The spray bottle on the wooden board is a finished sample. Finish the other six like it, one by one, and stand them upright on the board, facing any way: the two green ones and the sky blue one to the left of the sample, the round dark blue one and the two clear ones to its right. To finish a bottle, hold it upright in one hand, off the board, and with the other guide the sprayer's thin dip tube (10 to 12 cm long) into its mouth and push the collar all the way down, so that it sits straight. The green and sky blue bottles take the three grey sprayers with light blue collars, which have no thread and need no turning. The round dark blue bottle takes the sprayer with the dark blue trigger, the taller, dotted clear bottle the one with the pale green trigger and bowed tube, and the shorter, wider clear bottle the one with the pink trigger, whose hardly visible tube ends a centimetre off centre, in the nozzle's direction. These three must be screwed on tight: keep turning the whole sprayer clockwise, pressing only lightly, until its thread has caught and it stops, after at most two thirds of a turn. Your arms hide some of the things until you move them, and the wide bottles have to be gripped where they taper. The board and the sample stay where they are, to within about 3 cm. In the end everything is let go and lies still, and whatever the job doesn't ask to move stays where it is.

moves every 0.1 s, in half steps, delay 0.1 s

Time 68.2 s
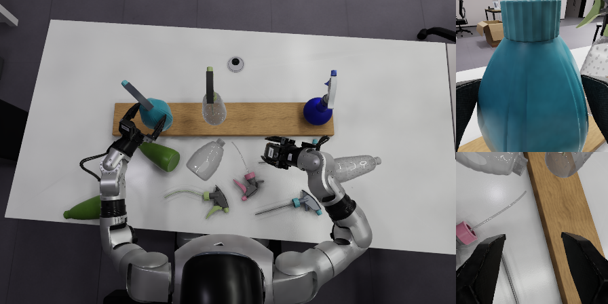C579 R525684292442573537524472593045e571660236 L445673316547507588588499453073e429674231

R548536498503500462500 L421514517500464503490
R544530500503498467500 L433512514500470503490
R545526498502496466500 L431512512500468503490
R555528497500496462500 L423512513500464503490
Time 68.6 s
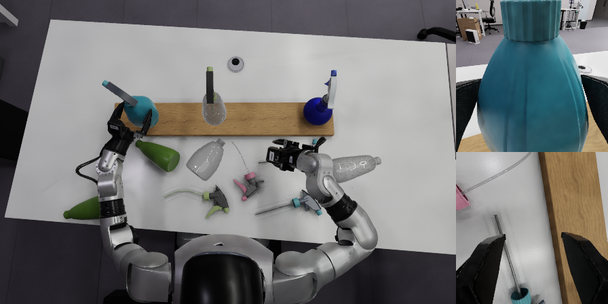C579 R531690291456582536517468593045e572657236 L434676319530507595595499470073e430675230

R550522500500498467500 L435510511500470503490
R554520495499496466500 L435514508500466503490
R558518494496494463500 L437516507500464503490
R551514495496498469500 L448512506500472503490
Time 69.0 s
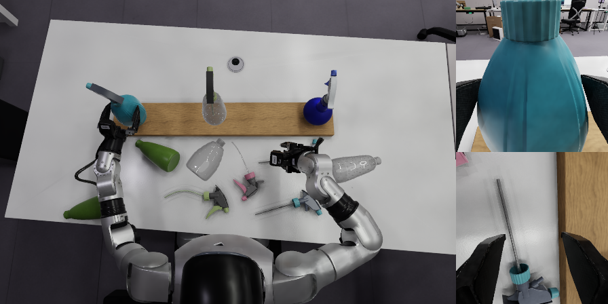C579 R539694289472590533507468594045e573654235 L423678320511507599599499490073e431676231

R545510495495498470500 L466518504500484503490
R546508494493498472500 L479522502502492504490
R551506495493496472500 L483528501500494503490
R538504497496498480500 L489518500
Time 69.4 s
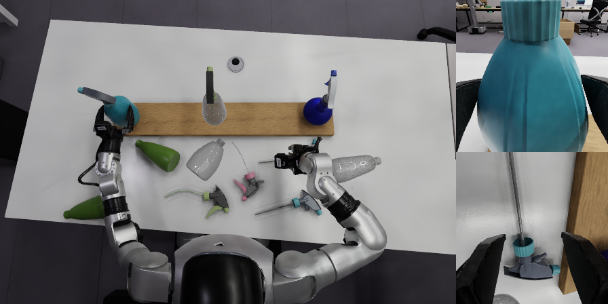C579 R546696288486595528499472596045e574651236 L417682321500507600600498501073e432677232

R531500499497498483500 L496510502
R530498500497500483500 L499504501
R530496500497500483500 L501504501
R530498500497500483500 L503504503
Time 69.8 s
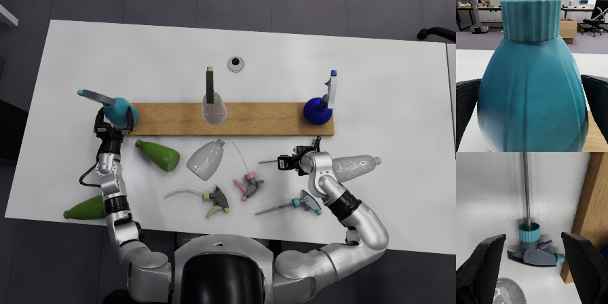C579 R550696286494597524494476597045e574650236 L416685320498507600600498502073e433677232

R528496499498500485500 L503504503
R527496500498500485500 L503506503
R526496502498500487500 L503506500
R519496504500500492500 L503506500
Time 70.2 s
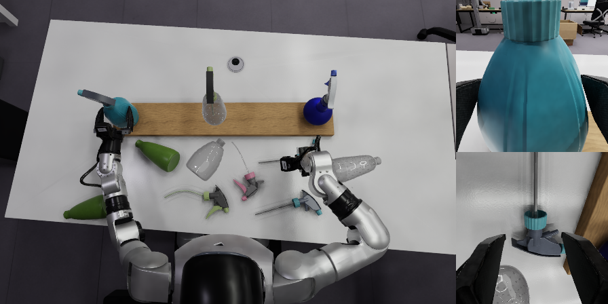C579 R553697285501598521491480597045e574649236 L416685321498506600600499502073e433677233

R514496505501502493500 L503506500
R512494505 L503506500
R510494507 L503506500
R507496507 L503506500
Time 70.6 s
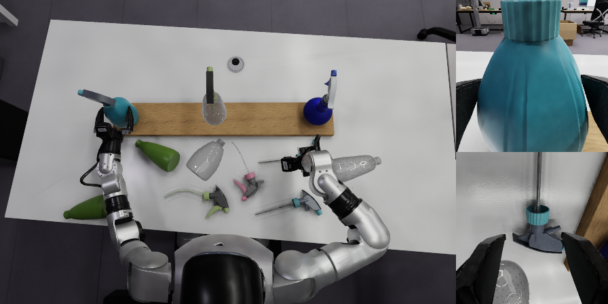C579 R554697285503598519489481598045e574649237 L416685321498506600600499502073e433677233

R507496507 L501506501
R506496505 L500506500
R504496504 L500506500
R502498504 L501504499
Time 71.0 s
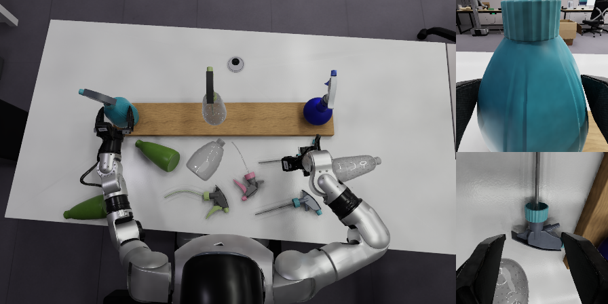C579 R554696285505598520490480598045e574649237 L416685321499506600600500501073e433677233

L501504499
Re500490500 L500504500
Re500490500
R498504496 L499504499
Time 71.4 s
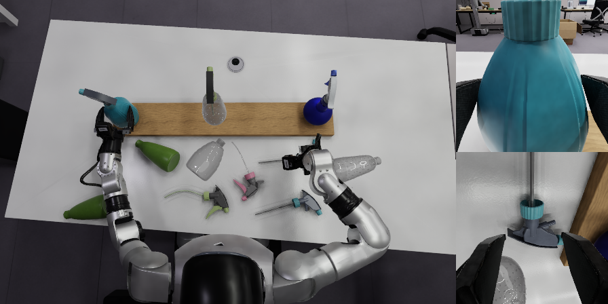C579 R555695287506597522490478597045e574648237 L416685321499506600600500501073e433677233

R498506493 L499504499
hold
hold
hold
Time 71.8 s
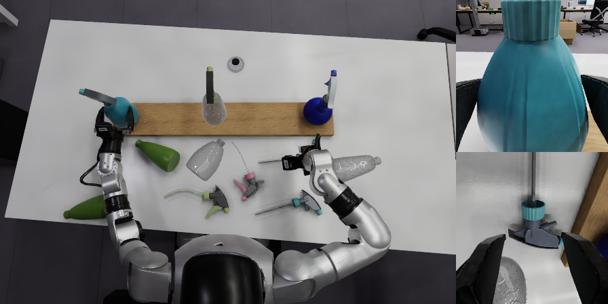C579 R555696286505598521490479597045e574647237 L416685321499506600600500501073e433677233

hold
hold
hold
L500502500499500501514
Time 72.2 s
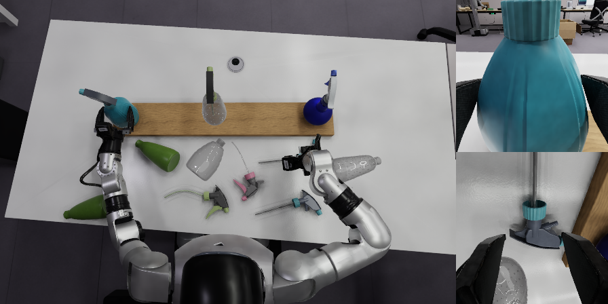C579 R555696286505598521490480597045e574647237 L416685321499506600600500501073e433677233

L499502499500500500506
L499502499500500500505
L500492500
L499492501
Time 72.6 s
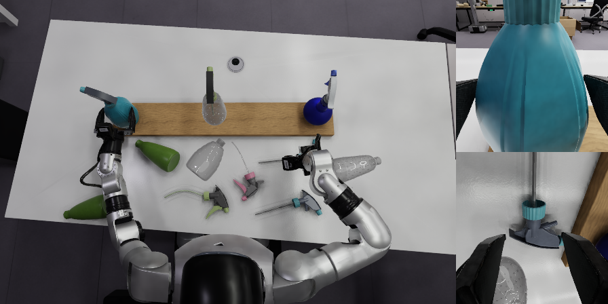C579 R555696286505598521490479597045e574647237 L417687321500508600600500500078e433677233

L500492500
L500482497
L501472496
L502464489
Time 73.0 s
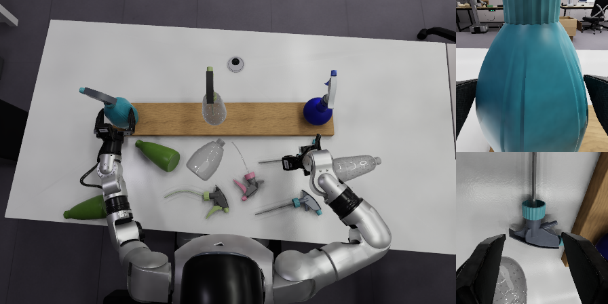C579 R555696286505598521490479597045e574647237 L416687320499508600600500501078e433677232

L502456480
L500458456
L500458438
L502462450507502498500
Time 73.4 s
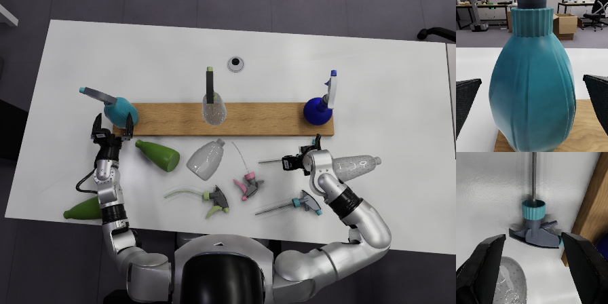C579 R555696286505598521490479597045e574647237 L416684314499510599600501501078e431678226

L489462459513496507500
L470468459516488512500
L448474468521478522500
Re500488500 L440476488525474526500
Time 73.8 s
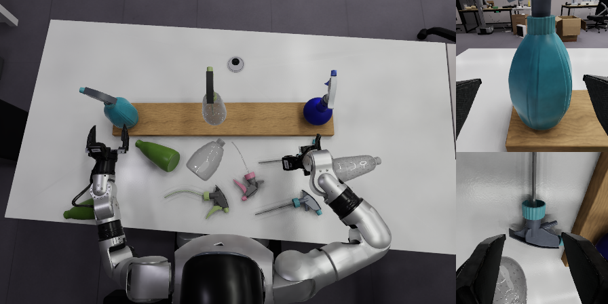C579 R555696286505598521490479597045e574647237 L413681305494506600600504506078e430678217

Re500488500 L432484503524468530500
R500502497 L431490504518464530500
R498506496 L435492508512462531500
L437492509510460528500
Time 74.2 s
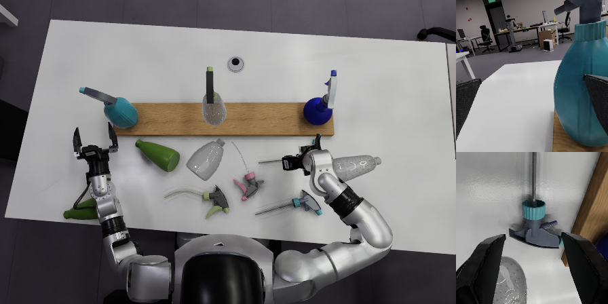C579 R555696286505598521490480597045e574646237 L402680305475493597595519526078e432680220

L440494512507458525500
L441498511504458523500
L444500511496458519500
L445502509494458516500
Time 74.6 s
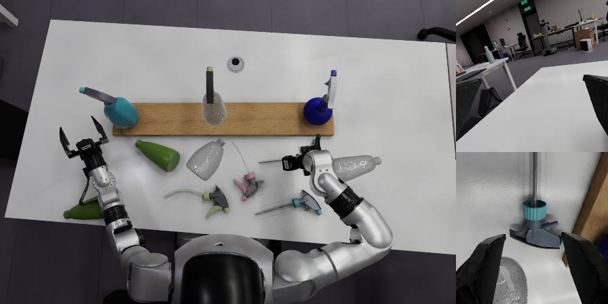C579 R555696286505598521490480597045e574646237 L391679307453484587581530550078e433679228

L447500508488458510500
L442500506485456505500
L442496504482456499490
L443494502480458495490
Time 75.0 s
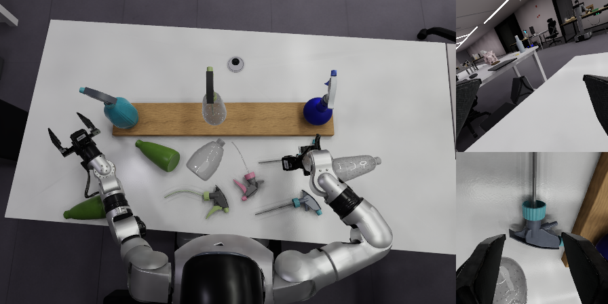C579 R555696286505598521490479597045e574646237 L382679308432487572564537567076e434676236

L448494498478460491494
L449492493478462485500
L453490486479464478500
L455490480481464477500
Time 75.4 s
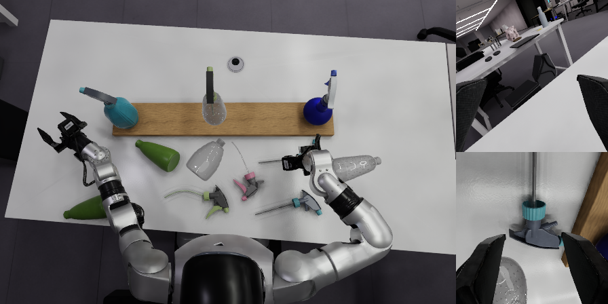C579 R555696286505598521490479597045e574646237 L374678308416501554550542576068e434670244

L464490474483466471500
L469490471485468469500
L476490464486470465500
L480490463489472465500
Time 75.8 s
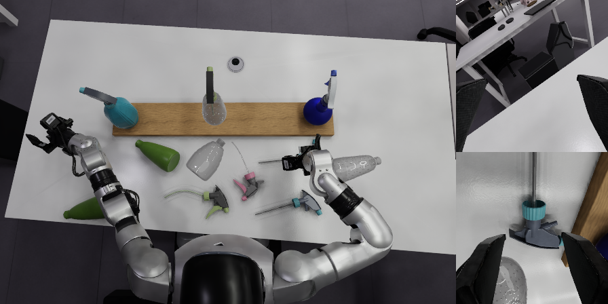C579 R555696286505598521490479597045e574646237 L367676303409521535540543581068e433663249

L487494455490472464500
L493494452492472465500
L499496448494472465500
L502498448497472465500
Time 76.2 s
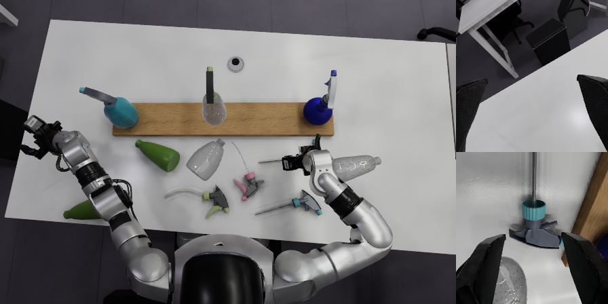C579 R555696286505598521490479597045e574646237 L365676295411542516534540585068e431655252

L508502447499472463500
L511502447501470463500
L518510446501470463500
L521512445503470465500
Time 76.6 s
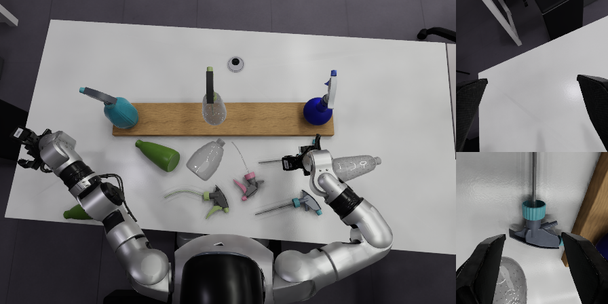C579 R555696286505598521490479597045e574646237 L366676285421561499526535590068e429648252

L524514448504470466500
L526512451507470466500
Re500490500 L531516452507470466500
Re500490500 L534516455507470466500
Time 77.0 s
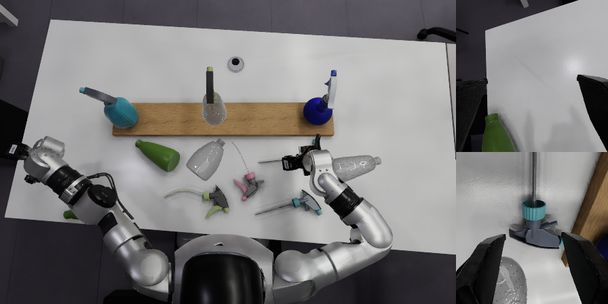C579 R555696286505597522490479597045e574646237 L370680275437576486515530594068e427646251

L534518452507470466500
R498504496 L535518453507470466500
L539518452509470464500
L541516453509472464500
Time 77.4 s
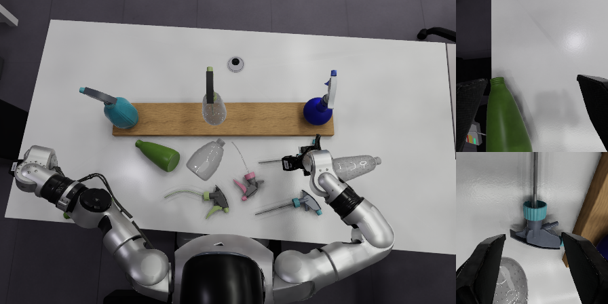C579 R555696286505598521490480597045e574645237 L376684265459588477503526597068e426647249

L541514453509472467500
L540514463507478471500e512496514
L534510466505480477500
L529506469501486482500
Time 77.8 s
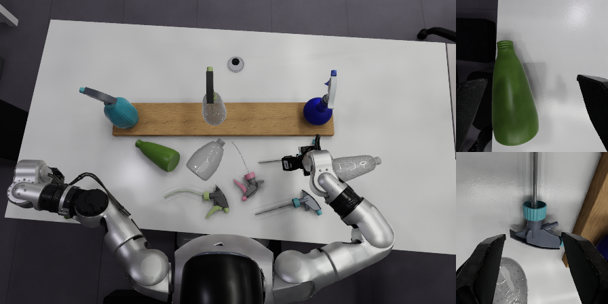C579 R555696286505598521490480597045e574645237 L383687258481596478491521597068e426648249

L523504478501490487500
L519500485498494490500
L514498488498496493500
L511496491500496494500
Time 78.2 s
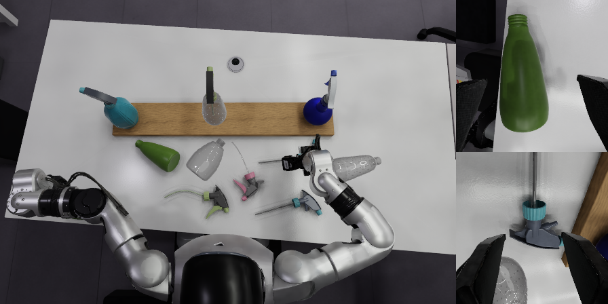C579 R555696286505598521490479597045e574645237 L388689254493597478486521597068e427647251

L507496490500496497500
L507494493500496497500
L505494494500498497500
L501494499
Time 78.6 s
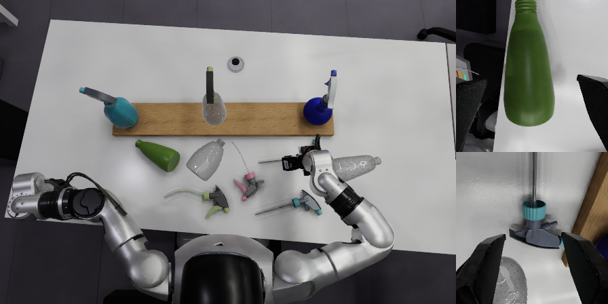C579 R555696286505598521490479597045e574645237 L390690252499598478484521596068e428646251

L496492499e499484501
L493490502e500484503
L492488500
L490490499
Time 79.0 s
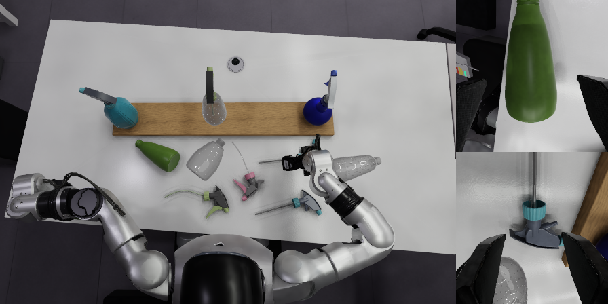C579 R555696286505598521490479597045e574645237 L391690251501598478484522596068e428644252

L490490502
L492492503
L496494504
L497496503
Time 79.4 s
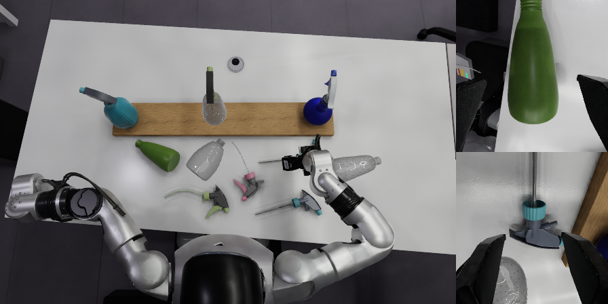C579 R555696286505598521490479597045e574645237 L390689251499597477483522596068e428644252

hold
hold
hold
R502526507500500506500 L497524492500498497500
R505550515499500510500 L494548486500496494500
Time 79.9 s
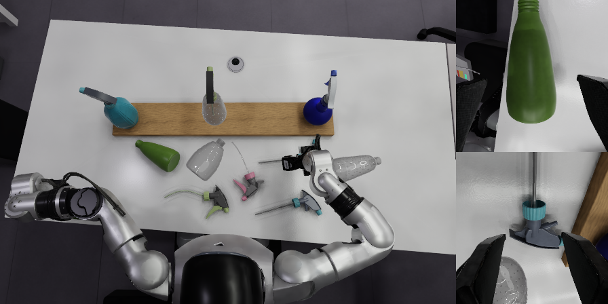C579 R555696286505598522490479597045e574645238 L390689251499597478484522596068e428645251

R505564515497500509500 L494564486501496493500
R502562515 L495564493505498494500
R502552510 L500560497506498497500
R503544508 L501556496507498498500
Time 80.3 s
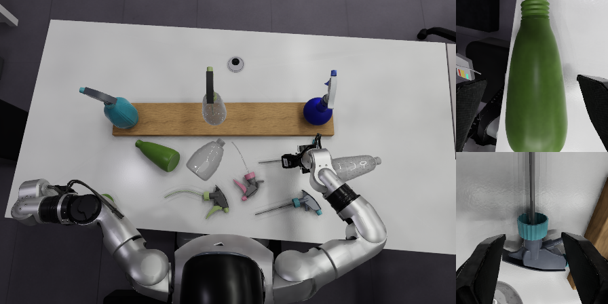C579 R555706288500598520492480598045e573649239 L389699248502597476483524596068e425650247

R506526505 L501546499e500518492
R503514500 L503538500e498512493
R501506499500500500460 L503524494499500499460
R500504497500498500460 L501512493499498499460
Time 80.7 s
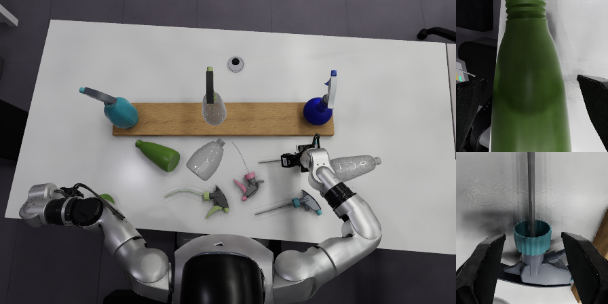C579 R555710289501598521492480598038e572652240 L389707247502598479483521596061e425654246

R499504499500498500469 L503506497499498499460
R499502499500498500472 L503506497501498499460
R500502500500500500472 L503506497500498500460
R499502499500500500472 L503504497500498500460
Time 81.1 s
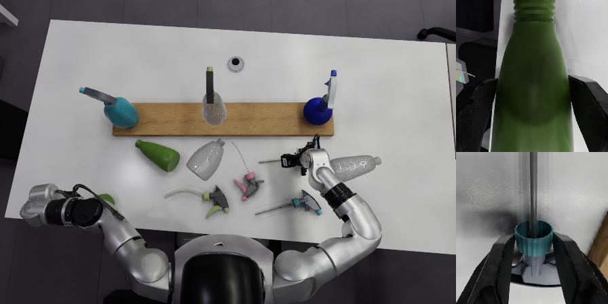C579 R555710289500598521492479597028e572652240 L388707247502598479483521596050e425654245

R497480500 L500482508
R494458503 L499460518501502501490
R485450510510490498490 L493460546513508509490
R478456518520480496490 L484472559522510518490
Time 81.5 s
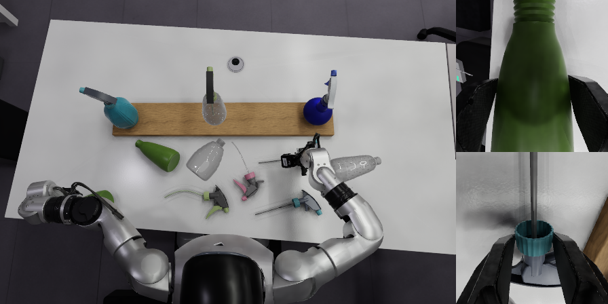C579 R555707290501598521490479597028e572651240 L389704251501598481484519597050e425652247

R481474515517482497490 L485486549519508518490
R481476521520480496490 L485486563525510517490
R475476524523478496490 L486486574528514520490
R477478522523480496490 L487486567525512517490
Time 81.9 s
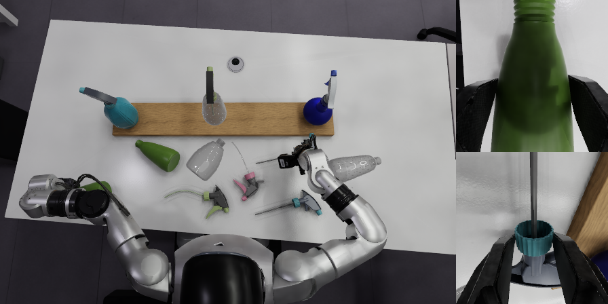C579 R551703292500595530479470593028e573649239 L387702259491599492489507599050e428652250

R475476521524478495490 L487484570528514520490
R472474521527476495490 L486482577532516521490
R479480514520480496490 L490486561525514517490
R476480514520480496490 L491482560526514519490
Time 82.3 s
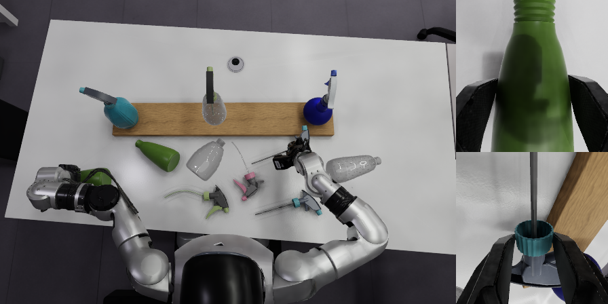C579 R547699295497590543467458585028e573648238 L386701271480598509498491600050e431654252

R474478517524476495490 L493480567530516520490
R465472520530472495490 L499478578536522523490
R465470520531470493490 L500474576538524524490
R464468518531470493490 L504472572538526524490
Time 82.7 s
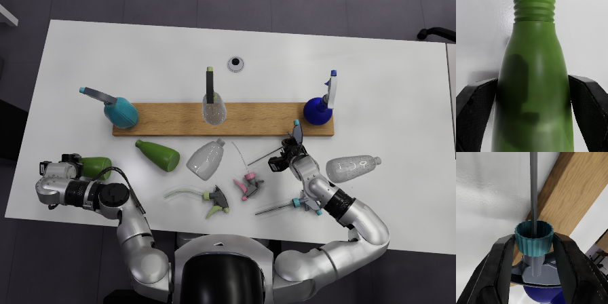C579 R541695297491583555454448572028e574648238 L386700281472592527511475596050e434659253

R464468516531470493490 L508470568541526524490
R462468514532470495490 L514466562539528523490
R464468513532470495490 L519464559539530523490
R462466511532470495490 L523460551539530523490
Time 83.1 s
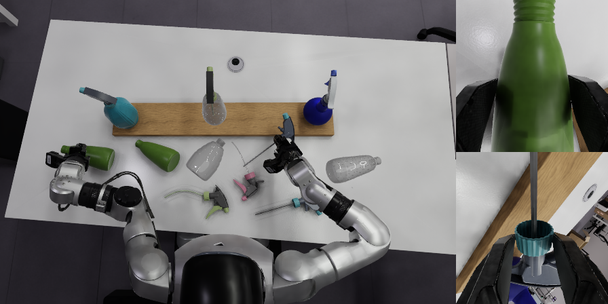C579 R535690300483573567441438552028e574648237 L388699290468581549529460587050e437666251

R464464510532470495490 L529462548540532521490
R462464509532470495490 L533456541540532521490
R463466507532470495490 L537452537539532520490
R462464506531468496490 L544448532539534520490
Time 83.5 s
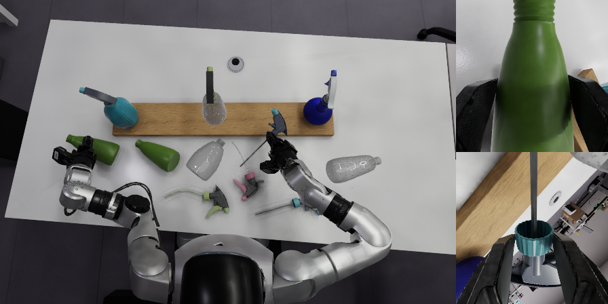C579 R529685301472559575432432529028e574647236 L393696296471566569549449570050e439673246

R462464503530468495490 L548448528539534520490
R463464501531470493490 L553446522537536518490
R465462503532470495490 L559442519537536518490
R465460500534470496490 L561438513537536518490
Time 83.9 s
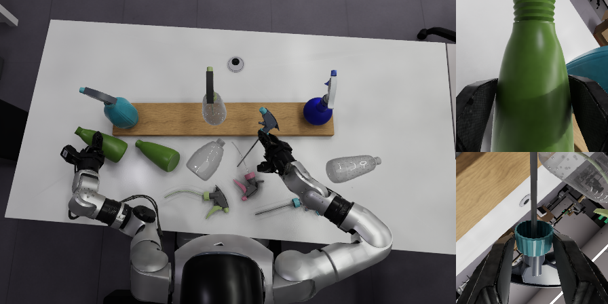C579 R523679302459547579428431503028e574647236 L401692299481550585567443548050e441679239

R466460498532470495490 L565440509536536517490
R469458498532472495490 L568438509536536517490
R467458497532470495490 L572438507536536517490
R469458496532470495490 L578440507536536517490
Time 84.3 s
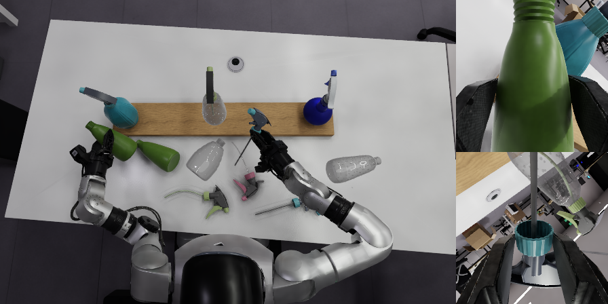C579 R517673301446533577428434478028e574647236 L411685301497533594579444522050e442683233

R470460494532472495490 L579440506535536516490
R481472496523482496490 L551454504526524510490
R483472495523482496490 L552456502526522510490
R479466494524478498490 L562456500526526510490
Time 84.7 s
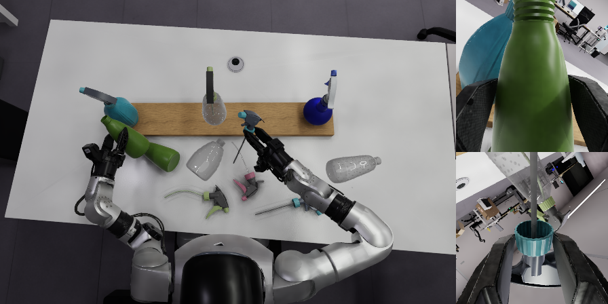C579 R512668300435522573431441457028e574646236 L423679302514519597586448498050e443685229

R483472495520482496490 L548462498523520510490
R481470494520482496490 L554460498524522509490
R477466492523478496490 L564462496526526510490
R483468495521482498490 L554464495522522509490
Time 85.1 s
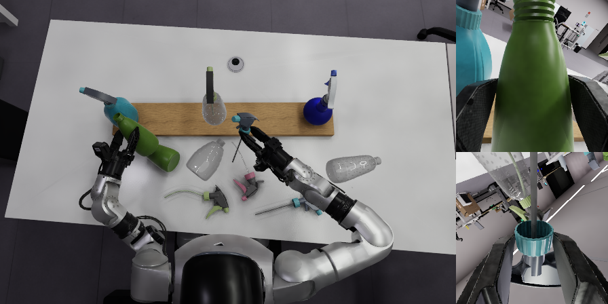C579 R509664299427516567436448443028e574646237 L433675303527509596586454480050e445686227

R481468494523482496490e497506503 L558466494523522510490
R481464491525480496490 L563466493526524510490
R483466492521482498490 L553470492523520510490
R484466494524482498490 L558470491523522510490
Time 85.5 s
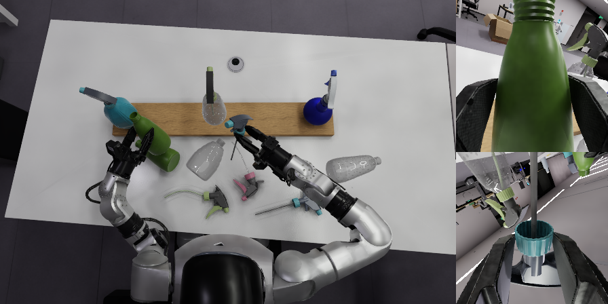C579 R506659297420509559443458430028e574646238 L444671303542499591584462461050e446686226

R480462489524478498490 L563470488525524512490
R483466492521482498490 L553474489522520509490
R484466491523482496490 L558474488523522510490
R481464488524480498490 L563472485523522510490
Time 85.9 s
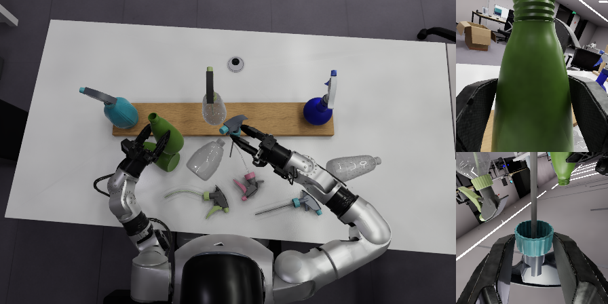C579 R503655295414505551451468419028e573646239 L455668302556492583578471445050e447687226

R484466491523482499490 L556476487522520509490
R485466489523482499490 L557476485522520509490
R485466489521482498490 L555476485523520510490
R485464489523482499490 L555476485522520509490
